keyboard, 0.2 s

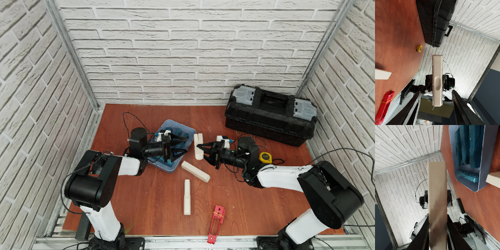R 58 682 448, -91 13 38, 1 95 -31, 25. L -7 690 472, 98 6 21, 0 -95 31, 56. Camera 877, 1 77 64, 100 -1 0

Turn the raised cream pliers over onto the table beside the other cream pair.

R> x25 L> d10 f1 w7 q1
